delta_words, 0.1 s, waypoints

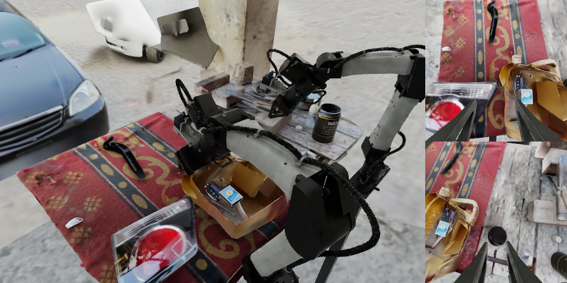R 215 530 872, -50 81 29, 52 1 85, 30. L -58 524 597, -40 81 43, 75 2 66, 62. Camera 758, 0 60 80, 100 0 0

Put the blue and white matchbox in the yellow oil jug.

R left 1 up 1 tipaway 0 L left 3 down 2 away 5 cw 3 tipright 2 open 1
